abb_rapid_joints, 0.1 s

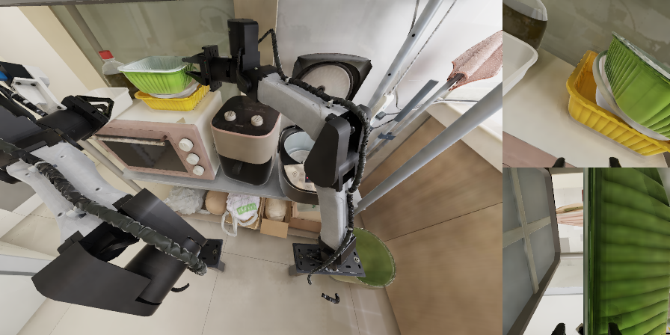R joints 38 118 123 -3 -38 95, 399 214 439, 24 97 3, -5 4 -100, 28. L joints 61 57 60 -10 60 -23, 260 405 392, 100 3 -6, 6 -88 48, 28. Camera -81 1 557, 64 5 -76, 5 -100 -3
T_ROB_R: MoveAbsJ [38.2,117.8,122.6,-2.8,-37.6,94.9], vmax, fine, tool0;
T_ROB_R: g_MoveTo 28.4;
T_ROB_L: MoveAbsJ [61.4,57.5,60.3,-9.8,59.5,-22.8], vmax, fine, tool0;
T_ROB_L: g_MoveTo 28.4;

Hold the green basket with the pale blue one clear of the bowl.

T_ROB_R: MoveAbsJ [38.7,119.8,125.5,-4.0,-35.9,95.3], vmax, fine, tool0;
